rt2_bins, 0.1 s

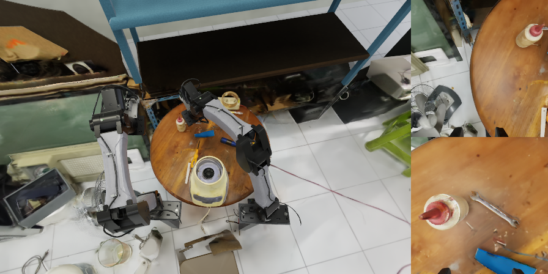R 392 93 134, 34 24 -91, 57 -82 0, 47. L 259 278 275, 49 0 -87, 0 -100 0, 26. Camera -138 6 958, 46 2 -89, 3 -100 -1

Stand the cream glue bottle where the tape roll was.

0 126 133 129 129 127 130 121 128 128 128 128 128 128 182
